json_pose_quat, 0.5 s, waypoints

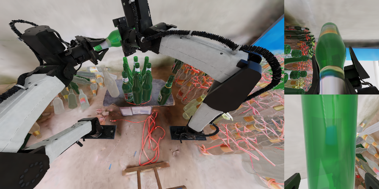R 376 115 610, 76 58 -29, -20 -21 -96, 93. L 313 184 607, 74 -67 2, -1 1 100, 35. Camera -84 4 784, 56 1 -83, 1 -100 0
{"right": {"position": [0.376, 0.115, 0.610], "rotation": [0.528, -0.726, 0.342, -0.278], "gripper": 0.093}, "left": {"position": [0.313, 0.184, 0.607], "rotation": [0.652, 0.641, 0.285, 0.289], "gripper": 0.035}}

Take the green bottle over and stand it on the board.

{"right": {"position": [0.396, 0.124, 0.605], "rotation": [0.533, -0.723, 0.341, -0.276], "gripper": 0.090}, "left": {"gripper": 0.000}}
